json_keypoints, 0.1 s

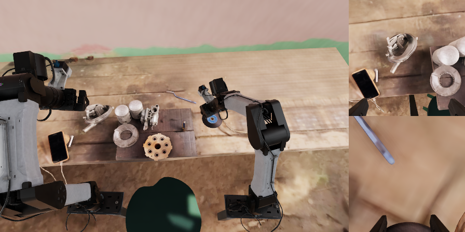R 445 -156 14, 33 22 -92, 53 -85 -1, 52. L 280 351 312, 46 -2 -89, -2 -100 1, 95. Camera -92 -4 872, 50 1 -86, 2 -100 0
{"right": {"points": [405.4, -182.6, 124.2, 426.1, -125.3, 14.7, 464.4, -186.3, 13.7]}, "left": {"points": [225.2, 353.2, 418.8, 279.0, 293.7, 312.7, 281.2, 408.3, 311.5]}}

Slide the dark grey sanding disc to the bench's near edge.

{"right": {"points": [371.7, -200.0, 126.2, 385.0, -142.2, 15.8, 429.1, -199.1, 14.8]}, "left": {"points": [225.2, 353.2, 418.9, 278.9, 293.7, 312.8, 281.1, 408.2, 311.5]}}
